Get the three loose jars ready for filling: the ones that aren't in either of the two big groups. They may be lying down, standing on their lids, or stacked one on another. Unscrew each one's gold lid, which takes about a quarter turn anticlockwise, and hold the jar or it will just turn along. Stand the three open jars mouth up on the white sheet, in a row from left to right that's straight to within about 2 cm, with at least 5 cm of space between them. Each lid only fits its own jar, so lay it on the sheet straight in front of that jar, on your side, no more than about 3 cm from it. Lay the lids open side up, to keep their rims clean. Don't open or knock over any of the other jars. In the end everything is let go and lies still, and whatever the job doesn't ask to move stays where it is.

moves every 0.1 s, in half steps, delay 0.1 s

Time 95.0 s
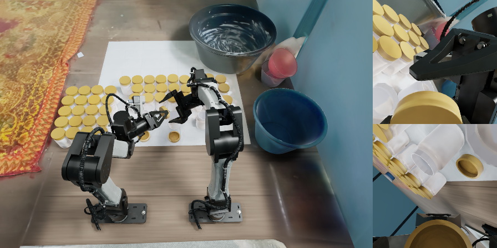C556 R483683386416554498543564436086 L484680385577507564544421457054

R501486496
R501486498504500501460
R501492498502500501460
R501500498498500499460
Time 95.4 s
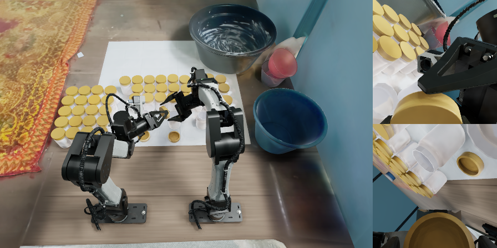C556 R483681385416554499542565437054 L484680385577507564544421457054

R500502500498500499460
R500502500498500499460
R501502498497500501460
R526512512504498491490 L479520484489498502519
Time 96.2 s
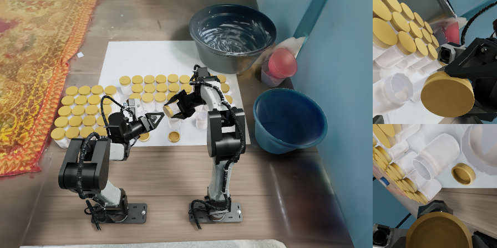C556 R491683388423564505551566445053 L475684383571517568550419468076

R620496460560494424490 L445518526469476537500
R621494462564496418490 L445508526467476546500
R625504477564500410490 L441512514463474552500
R622522497563506408490 L441516485457478558505
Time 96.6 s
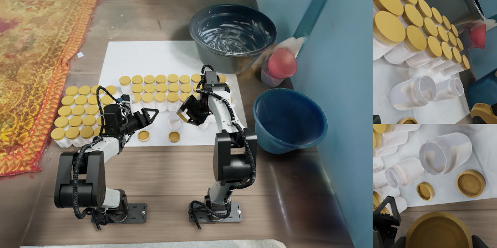C556 R504681379446581522571558461053 L470683387561535571564425482079

R616528509564512406490 L441514466454482563505
R597528523568518408490 L441506437450490568507
R583520533573522411490 L444500415449494570500
R562520541577524424490 L445484394451502571500
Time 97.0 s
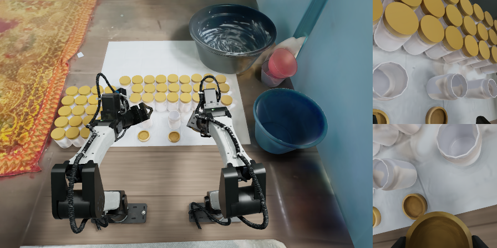C556 R518690372487587548592529472053 L460681384537565566585448503087

R546520542581526436490 L444470382454506570500
R534526546574524450490 L448462387461510563500
R525528553568522463490 L452458394466512555500
R525532560553518475490 L462468415475510541500
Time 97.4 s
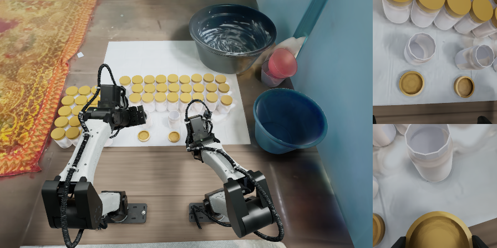C556 R522703371512572569596509473053 L455674371518583553597475505087

R525550557538516479490 L473474436482508531500
R521546555526512486490 L483484457487506520500
R519540551519510489490 L489486473492504512500
R515520546517508492490 L492486483497502508500
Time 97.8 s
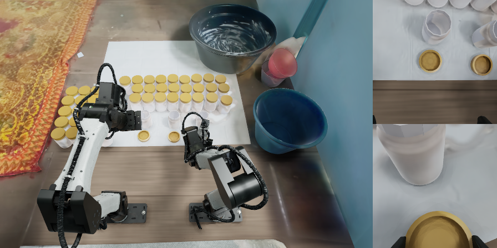C556 R524717374520567572596503471053 L452672364511588546599486504087

R518512538514508493490 L495486489500502507500
R519502529513508494490 L494484494
R518500519509506494490 L496484495
R518498512507506493490 L498484496
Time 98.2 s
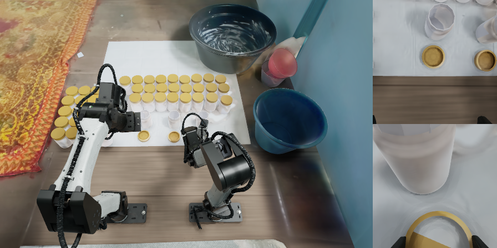C556 R524718378520564574595504470053 L451671363509589545599488504087

R518500509504506493490 L499488497
R519502508504506493490 L501494498
R519502508503506492490
R516500505503506492490
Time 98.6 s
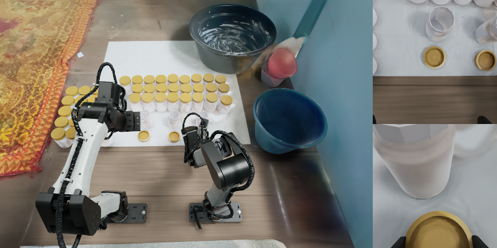C556 R525718379521563575595504470053 L451670362508589545599489503087

R511500502502504494490
R507500500
R504500501
hold
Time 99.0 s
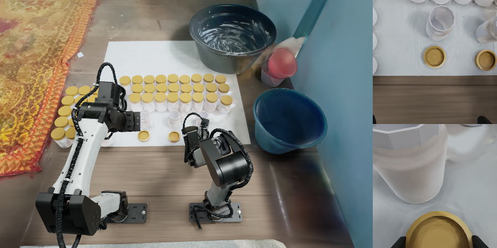C556 R526718379524561575595501468053 L451670362508589545599489503087

hold
hold
hold
R500504478488498497521
R504508457476496493521
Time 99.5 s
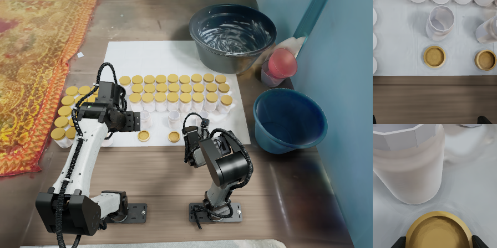C556 R526718379525561575595501468054 L451670362508589545599489503087

R495482456466488494523
R485454464462482499506
R479426477456472505508
R479412481451468509505
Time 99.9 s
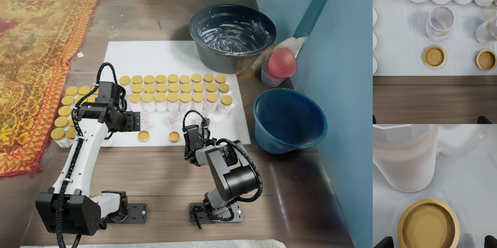C556 R526711376523569569596496472080 L451670362508589545599489503087

R489408459443464513507
R492410435437458516505
R494398415440458522500
R493386405446458527500
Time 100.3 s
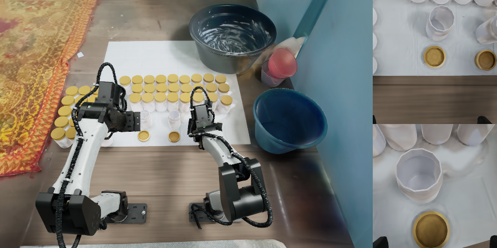C556 R528695378513579559598497483087 L451670362508589545599489503087

R488388401460462528500
R485394404469466530500
R481422413476472525500
R478438428481478521500
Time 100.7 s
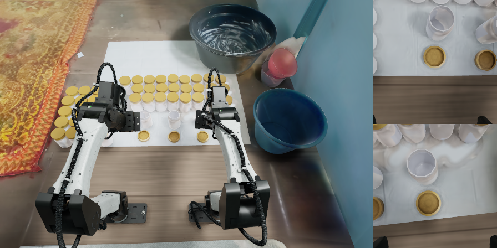C556 R531675370498587549600506495087 L451670362508589545599489503087

R475464443486482517500
R475474457491486513500
R477480466495490511500
R480478472498492511500
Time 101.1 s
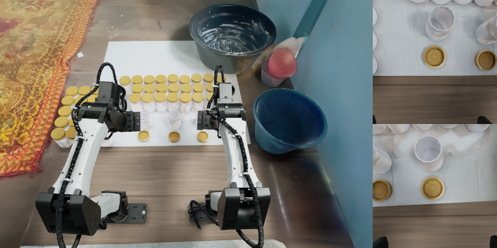C556 R531673366493590544600508499087 L451670362508589545599489503087

R480476475499494512500
R479476477499494512500
R483476482501494510500
R489484488500496507500
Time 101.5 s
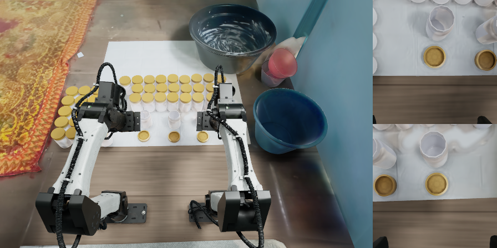C556 R529671364489589544599511501087 L451670362508589545599489503087

R493496493
R498502496
hold
hold
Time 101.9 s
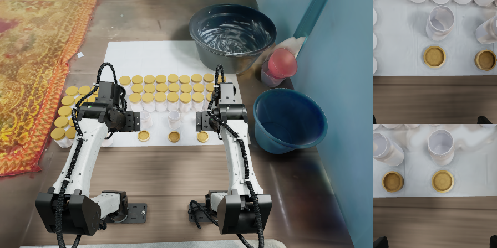C556 R528670363487589543599514502087 L451670362508589545599489503087

R502500504
R502500504
hold
R502500504
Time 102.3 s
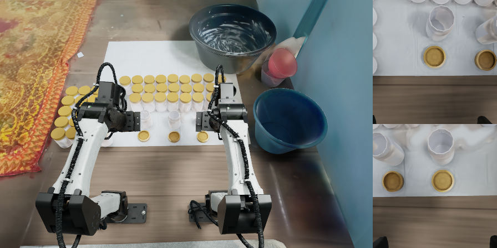C556 R528670363487589543599514502087 L451670362508589545599489503087

hold
hold
hold
hold
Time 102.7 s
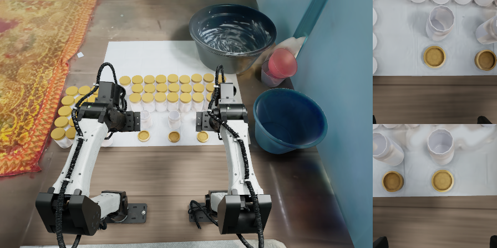C556 R528670363487589543599514502087 L451670362508589545599489503087

hold
hold
hold
hold
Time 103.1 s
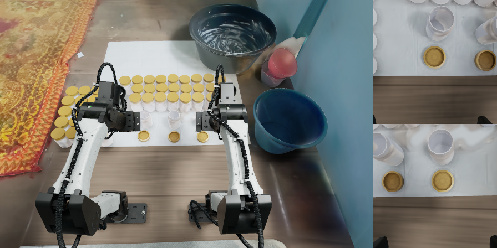C556 R528670363487589543599514502087 L451670363508589546599489503087

done
